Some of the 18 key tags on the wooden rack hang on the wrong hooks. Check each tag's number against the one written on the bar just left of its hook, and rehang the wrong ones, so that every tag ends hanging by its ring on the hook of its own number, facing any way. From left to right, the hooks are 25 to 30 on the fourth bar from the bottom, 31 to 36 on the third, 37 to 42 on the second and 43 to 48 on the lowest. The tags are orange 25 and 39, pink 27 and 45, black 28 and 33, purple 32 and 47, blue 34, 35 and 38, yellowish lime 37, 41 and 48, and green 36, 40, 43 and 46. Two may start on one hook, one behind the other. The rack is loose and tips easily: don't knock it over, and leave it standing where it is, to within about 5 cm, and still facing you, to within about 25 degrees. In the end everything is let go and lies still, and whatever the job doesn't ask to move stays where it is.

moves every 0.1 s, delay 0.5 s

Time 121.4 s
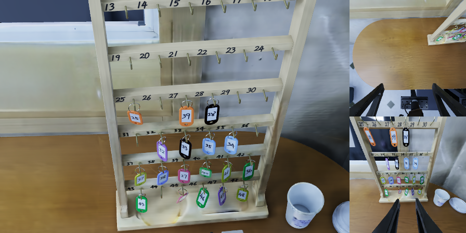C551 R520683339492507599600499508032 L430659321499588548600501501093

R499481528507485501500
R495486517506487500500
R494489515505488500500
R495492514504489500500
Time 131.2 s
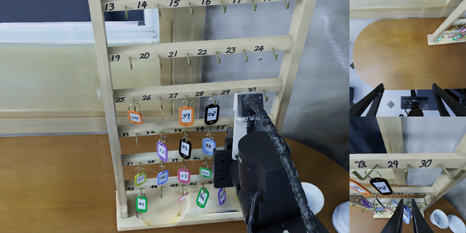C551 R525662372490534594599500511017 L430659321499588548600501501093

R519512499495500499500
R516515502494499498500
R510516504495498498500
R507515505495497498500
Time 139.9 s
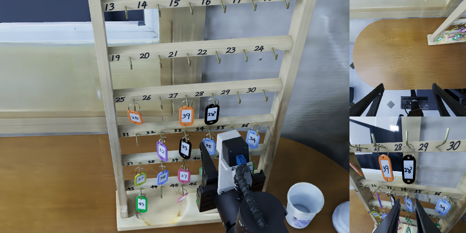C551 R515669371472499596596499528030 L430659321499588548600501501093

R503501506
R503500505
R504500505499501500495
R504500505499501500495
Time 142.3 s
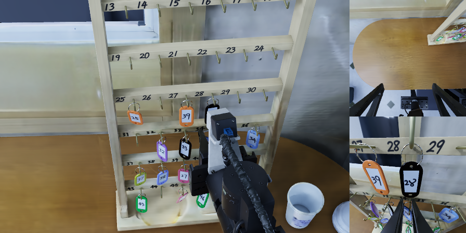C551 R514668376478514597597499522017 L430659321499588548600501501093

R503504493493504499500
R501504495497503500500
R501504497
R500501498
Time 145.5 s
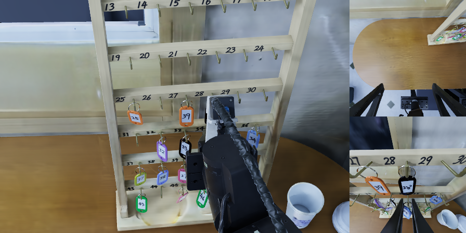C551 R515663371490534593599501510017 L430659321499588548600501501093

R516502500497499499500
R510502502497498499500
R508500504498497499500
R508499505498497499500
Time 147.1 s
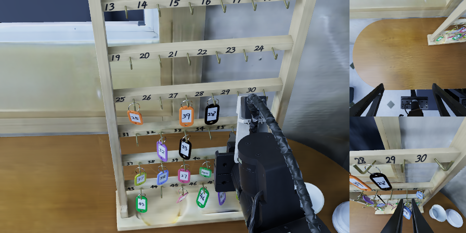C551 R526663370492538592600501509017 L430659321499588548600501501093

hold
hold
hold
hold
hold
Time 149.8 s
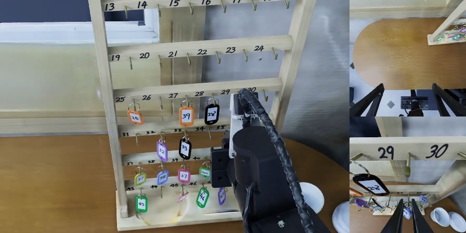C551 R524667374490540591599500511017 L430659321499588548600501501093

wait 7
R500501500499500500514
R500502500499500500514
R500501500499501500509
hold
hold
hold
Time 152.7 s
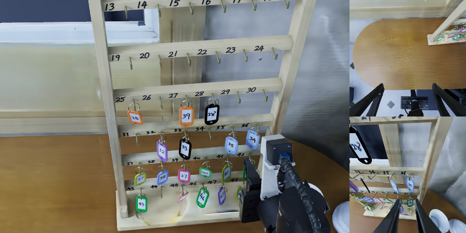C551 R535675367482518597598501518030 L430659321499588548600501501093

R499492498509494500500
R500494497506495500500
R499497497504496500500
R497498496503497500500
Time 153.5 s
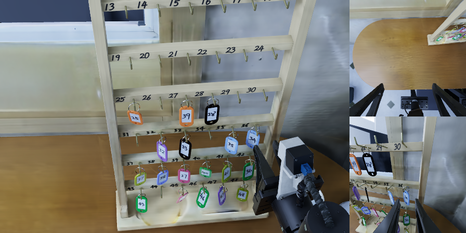C551 R537670370472493596596499528030 L430659321499588548600501501093

R498503497
R499503497
R500502498
hold
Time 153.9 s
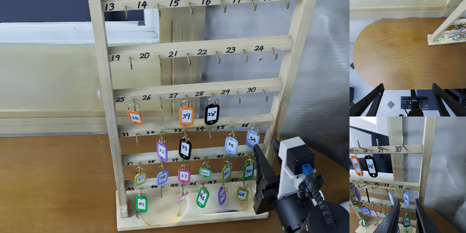C551 R537669370471491595596499529030 L430659321499588548600501501093

hold
hold
hold
R497498501500503500500
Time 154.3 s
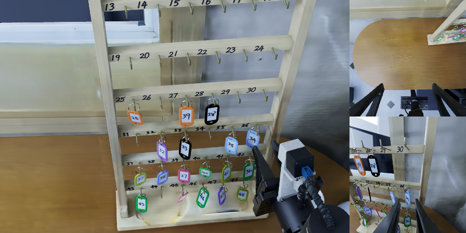C551 R537669369470491595595498530030 L430659321499588548600501501093

R495498502500506500500
R496497503500510500500
R497497504500513500500
R501496505500515501500
R503496506500516501500
R505496510500514500500
R505496513500512500500
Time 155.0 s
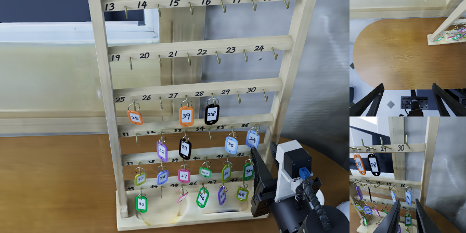C551 R535669369471491595596499529030 L430659321499588548600501501093

R507496517500509500500
R506497519500507500500
R503498518500505499500
R502498518500503499500
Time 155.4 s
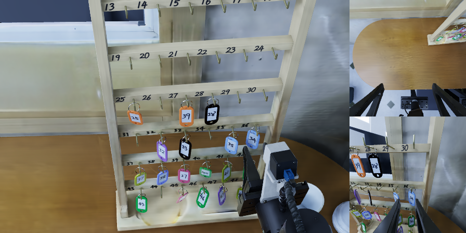C551 R533669369481491598598499519030 L430659321499588548600501501093

R502498516
R502497514
R500497512
R501497511
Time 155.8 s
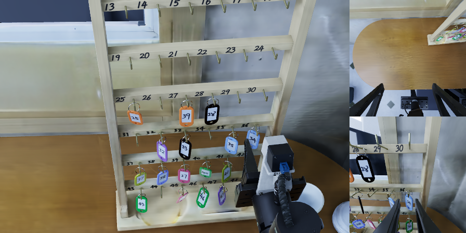C551 R534669372488491599599499512030 L430659321499588548600501501093

R501498509
R502499507
R502500506499502499495
R502500506499502499495
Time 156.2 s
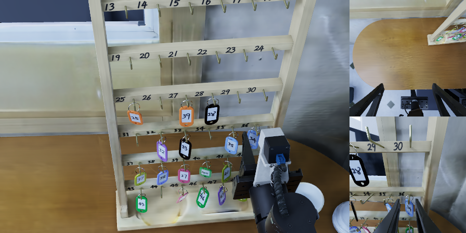C551 R533669376488490599599499512030 L430659321499588548600501501093

R502500506499502499494
R502500505499502500494
R502501504499502500494
R502502502499501500494
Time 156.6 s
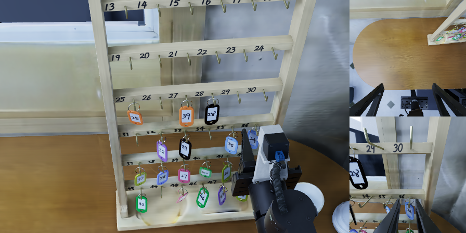C551 R533668376488490599599499512030 L430659321499588548600501501093

R501502501499501500494
R500501501499500500494
R500501500499500500494
hold
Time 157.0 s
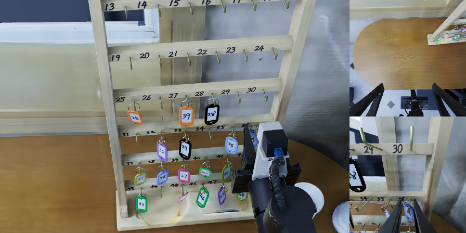C551 R533668378489490599599499511021 L430659321499588548600501501093

hold
hold
hold
hold
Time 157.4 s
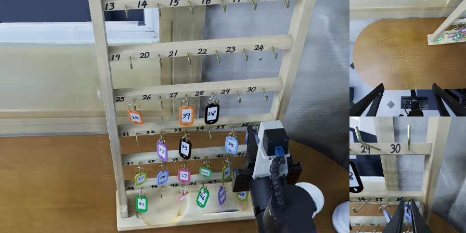C551 R534668378490491599599499510014 L430659321499588548600501501093

R498499498496499500500
R496497496493499499500
R497497494487499498500
R498497491482499498500
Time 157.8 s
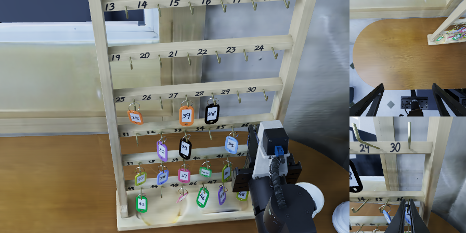C551 R534668378490491599599499510011 L430659321499588548600501501093

R499497490480500498500
R499497488479500498500
R498500488478500499500
R497503488476500499500
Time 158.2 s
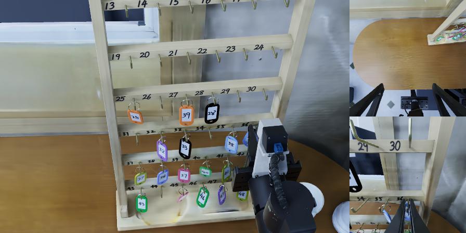C551 R534669378490495599599498510011 L430659321499588548600501501093

R497504489479499499500
R497504490481499499500
R497505490487499500500
R497504492492499501500
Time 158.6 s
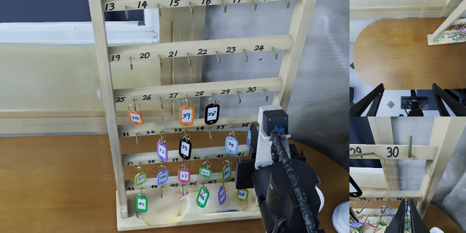C551 R534667377491514599599497510011 L430659321499588548600501501093

R496503494496499501500
R496499496
R495494498
R495492499502499502500
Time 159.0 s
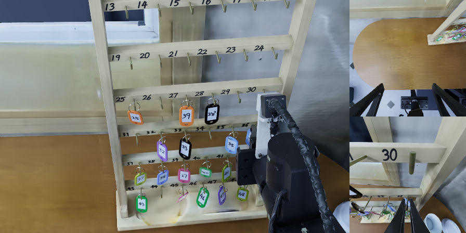C551 R534666376492533594599497510011 L430659321499588548600501501093

R496491499503499502500
R497492499503499501500
R499492500503499501500
R499492500
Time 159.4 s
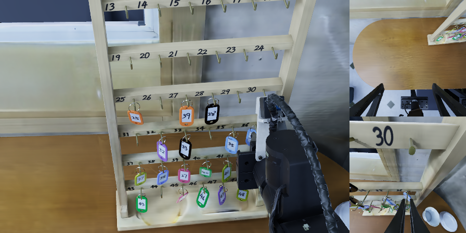C551 R535669374492540591599497510011 L430659321499588548600501501093

R499493500
R500494500
R500497500
hold
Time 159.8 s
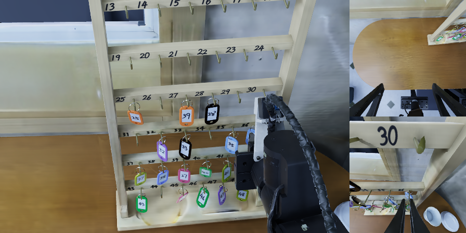C551 R534669374491540591599498510011 L430659321499588548600501501093

R500502500
R500503500
R500503500
R501503500
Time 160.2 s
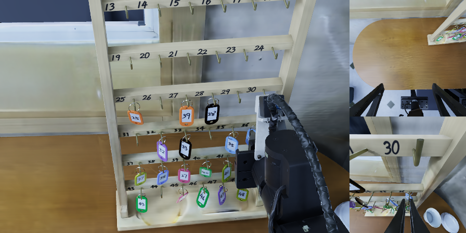C551 R534667374491537592599498510011 L430659321499588548600501501093

R501503500
R501503500
R501503500
R501503500
R501503500499501500520
R501503500499501500520
R501503500499500500511
R500503500
R500503500
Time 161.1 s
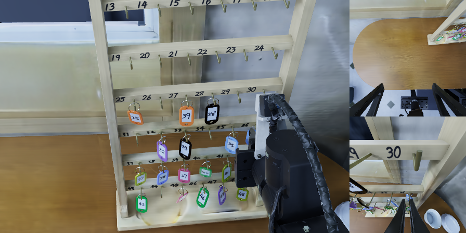C551 R533666374491536593599499511011 L430659321499588548600501501093

R500503500
R501503494
R502503488
R502502482501500500500
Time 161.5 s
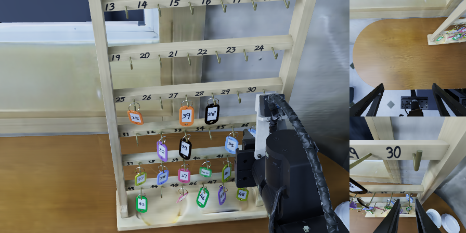C551 R533666374491537593599499511030 L430659321499588548600501501093

R503498480503499500500
R501495486504499501500
R501494492511496502500
R503495495517493503500
R504497496522490504500
R504489500527489504500
R501480503532488505500
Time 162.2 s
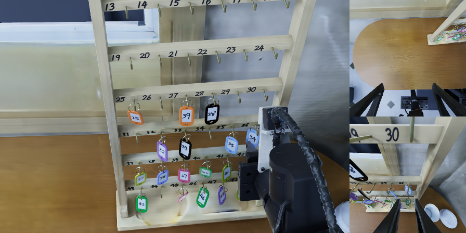C551 R535669369491538592599499511030 L430659321499588548600501501093

R497476504534486505500
R496479507530488504500
R496483507525490503500
R495482504518493502500
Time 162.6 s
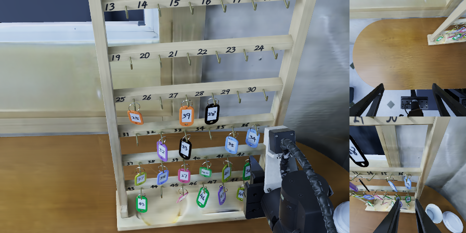C551 R536674366485529595599500516030 L430659321499588548600501501093

R496482500513495501500
R497487499508497500500
R499495499504498500500
hold
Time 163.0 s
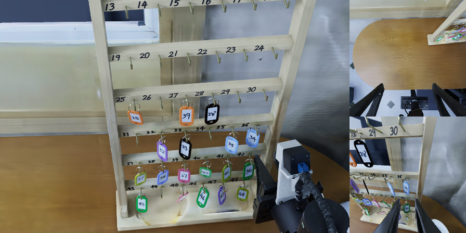C551 R538674368475505597597500525030 L430659321499588548600501501093

R501502501
R500504501
R500505501
R500505501
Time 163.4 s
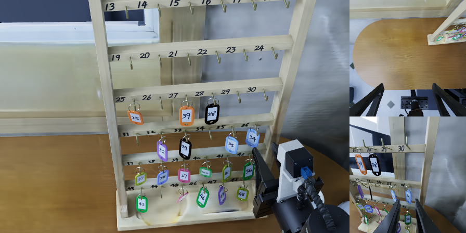C551 R536669368470492595595498530030 L430659321499588548600501501093

R500504500
R500502500
hold
hold
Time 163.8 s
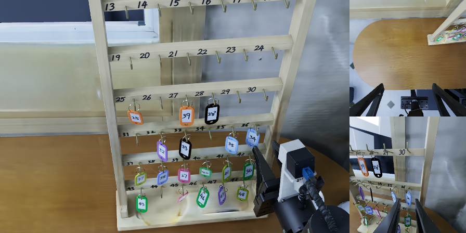C551 R536668368469490595595498531030 L430659321499588548600501501093

hold
R498503501499507500506
R497506502498514500506
R498509504497521501500
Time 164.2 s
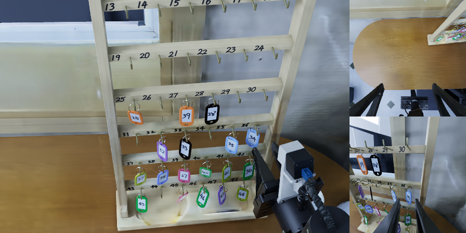C551 R536669368469491595595498531030 L430659321499588548600501501093

R500510506496525501500
R507511508495529501500
R511508509496531501500
R511503510497531501500
R511499510497531502500
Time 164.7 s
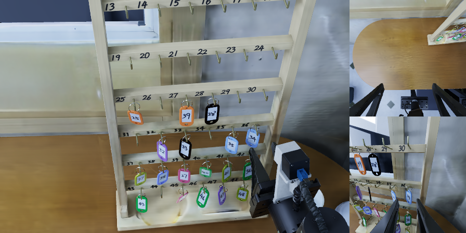C551 R535670369474492596597498526035 L430659321499588548600501501093

R511498509498528502500
R510499508498526501500
R511501508498519501500
R510502508498513501500
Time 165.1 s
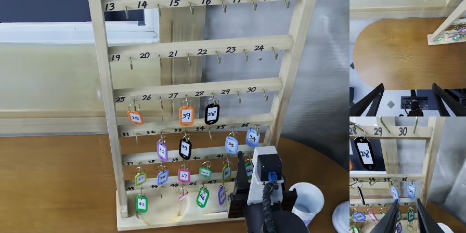C551 R532675370496496600600498504035 L430659321499588548600501501093

R507501508499508501500
R503500510500505501500
R501499511500503501500
R500497511
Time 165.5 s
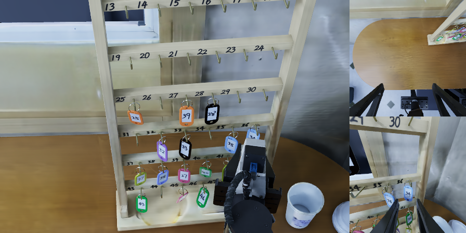C551 R533676373519498598598498481035 L430659321499588548600501501093

R500495511502502502500
R502494512502502502500
R502494510
R502492508
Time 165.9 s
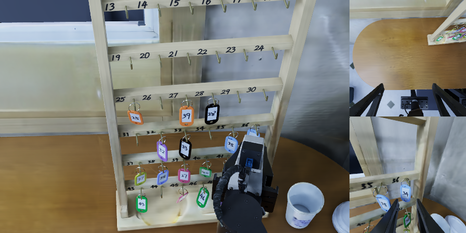C551 R534678375526500597597497474035 L430659321499588548600501501093

R500490506
R500491505
R500492504502501502495
R500492504501501501495
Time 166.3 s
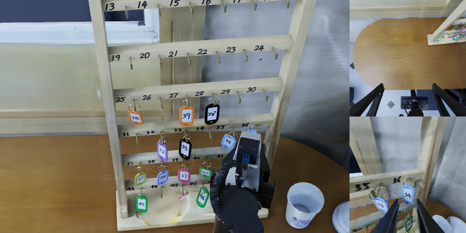C551 R534680378526501596596497474035 L430659321499588548600501501093

R499491504501501501494
R499491504501501502494
R500492502501501501494
R501495501500501501494
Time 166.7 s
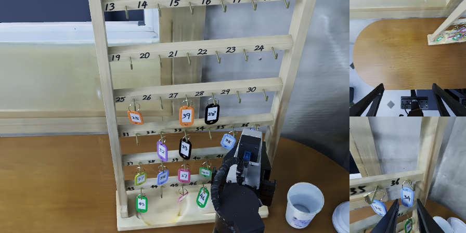C551 R534679378527500596596497473035 L430659321499588548600501501093

R499495498500501501494
R498495496500502501494
R498494494500503501500
R500494492500504501500
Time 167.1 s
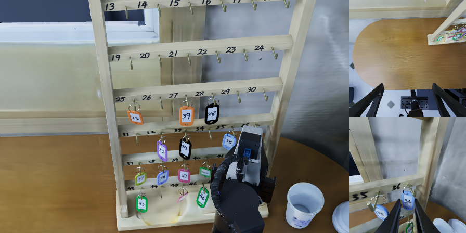C551 R534678379527499596596498473027 L430659321499588548600501501093

R500494491500504501500
R500494490500504501500
R500494491500503501500
R500495492
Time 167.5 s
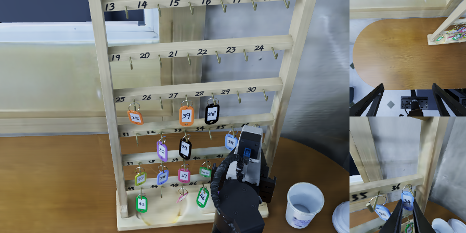C551 R534678379528499596596498472021 L430659321499588548600501501093

R500495493
R500495494
R500495494
R500495494
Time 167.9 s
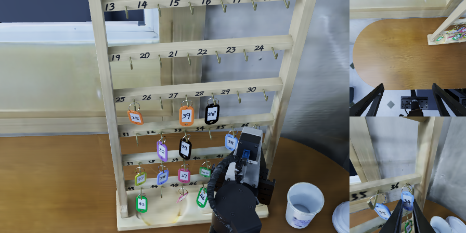C551 R535678378531499595595498469021 L430659321499588548600501501093

R500495494
R500496496
R500498498
hold
